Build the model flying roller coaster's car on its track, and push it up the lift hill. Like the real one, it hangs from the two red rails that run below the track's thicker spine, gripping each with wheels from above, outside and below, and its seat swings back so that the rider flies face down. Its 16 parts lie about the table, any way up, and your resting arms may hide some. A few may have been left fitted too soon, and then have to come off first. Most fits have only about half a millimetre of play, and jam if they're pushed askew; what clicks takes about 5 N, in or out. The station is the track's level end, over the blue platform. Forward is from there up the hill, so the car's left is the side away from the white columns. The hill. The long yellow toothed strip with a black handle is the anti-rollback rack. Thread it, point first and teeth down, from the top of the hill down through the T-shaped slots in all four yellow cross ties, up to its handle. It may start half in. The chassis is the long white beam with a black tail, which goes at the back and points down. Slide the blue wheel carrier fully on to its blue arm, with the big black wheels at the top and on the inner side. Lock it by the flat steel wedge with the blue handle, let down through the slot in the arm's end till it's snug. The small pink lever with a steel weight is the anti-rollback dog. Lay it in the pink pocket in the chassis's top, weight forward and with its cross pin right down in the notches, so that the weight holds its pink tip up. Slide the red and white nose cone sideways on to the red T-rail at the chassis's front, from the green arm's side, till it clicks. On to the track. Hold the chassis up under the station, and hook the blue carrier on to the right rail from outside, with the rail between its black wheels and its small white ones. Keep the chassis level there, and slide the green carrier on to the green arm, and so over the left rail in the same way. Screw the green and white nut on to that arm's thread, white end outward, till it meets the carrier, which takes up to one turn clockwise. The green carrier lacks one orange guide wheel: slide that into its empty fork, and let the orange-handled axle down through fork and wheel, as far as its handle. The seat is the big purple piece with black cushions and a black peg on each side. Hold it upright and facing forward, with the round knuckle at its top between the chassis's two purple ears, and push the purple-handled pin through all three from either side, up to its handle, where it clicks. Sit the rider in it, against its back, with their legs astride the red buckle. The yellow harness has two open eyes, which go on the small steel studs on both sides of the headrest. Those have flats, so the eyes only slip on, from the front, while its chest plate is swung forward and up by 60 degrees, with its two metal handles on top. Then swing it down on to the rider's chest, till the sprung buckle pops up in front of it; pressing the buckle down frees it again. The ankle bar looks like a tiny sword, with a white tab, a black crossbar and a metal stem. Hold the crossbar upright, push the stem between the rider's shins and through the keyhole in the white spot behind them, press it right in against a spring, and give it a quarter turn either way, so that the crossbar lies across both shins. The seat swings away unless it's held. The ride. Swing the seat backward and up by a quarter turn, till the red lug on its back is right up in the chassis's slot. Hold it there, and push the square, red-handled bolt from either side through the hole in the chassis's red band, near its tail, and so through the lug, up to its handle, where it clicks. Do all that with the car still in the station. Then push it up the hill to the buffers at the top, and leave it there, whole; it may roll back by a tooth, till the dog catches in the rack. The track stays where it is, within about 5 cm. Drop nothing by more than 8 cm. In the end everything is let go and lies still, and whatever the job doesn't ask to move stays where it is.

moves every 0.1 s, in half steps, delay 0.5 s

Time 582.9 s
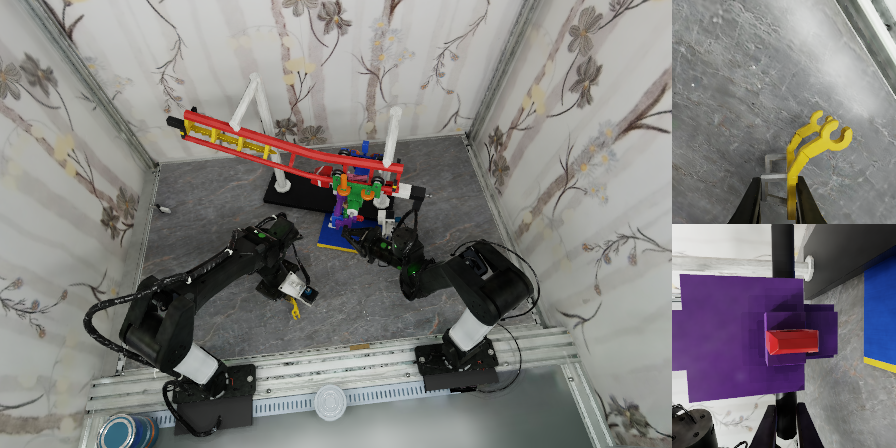C560 R501710361419518556518598495014 L464725322523596485445500416023

R490500503501500512490 L515474558541478469490
R494500501501500508490 L519476562541478467490
L520472568543478468490
L522466570545478466490
L524462574547476464490
L522458574550476462490
L521454578550476462490
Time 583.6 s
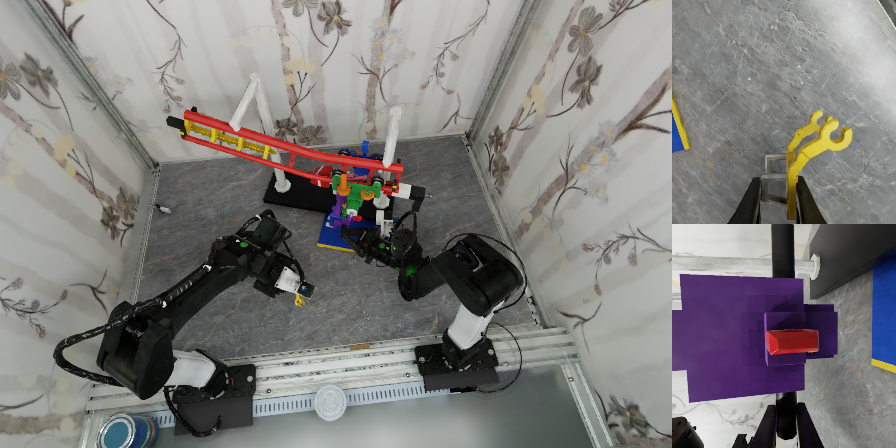C560 R499710362418513555513599496014 L466718329538592510455528415023

L521448582551474462490
L519444584553474463490
L517440584555472463490
L513434583558472461490
L513428583560470459490
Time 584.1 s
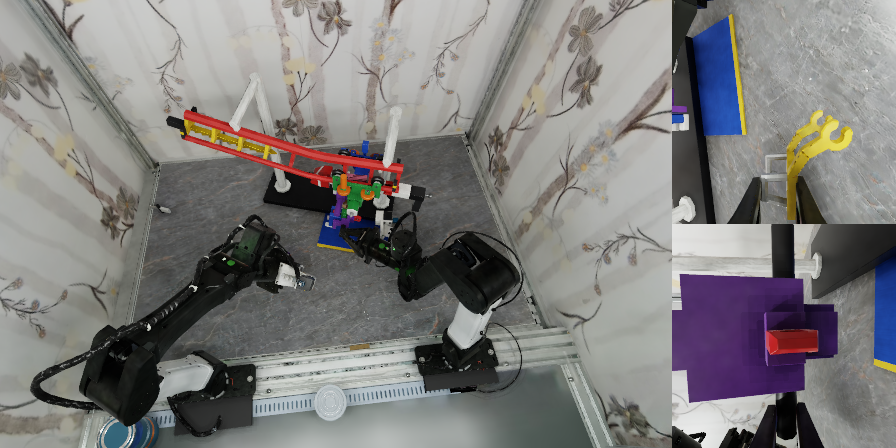C560 R499710362418512555512599496014 L468714337551580533470552420023

L513422581560470459490
L513422581560470459490
L511422577558470459490
L510420571560472457490
L506414567560472455490
